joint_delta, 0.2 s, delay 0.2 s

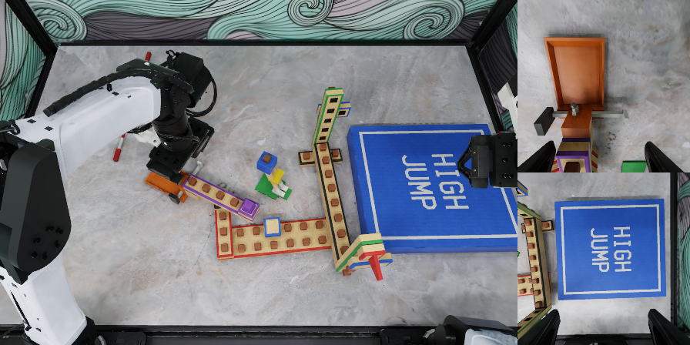R joints -6 68 77 -76 -2 -6, 244 -329 256, 42 0 -91, -1 -100 0, 82. L joints -23 114 87 -63 0 -86, 344 152 75, 1 -1 -100, 88 -47 2, 83. Camera -3 7 717, 45 0 -89, 0 -100 0

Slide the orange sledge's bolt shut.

R500500500500500500501 L500514460543500500501
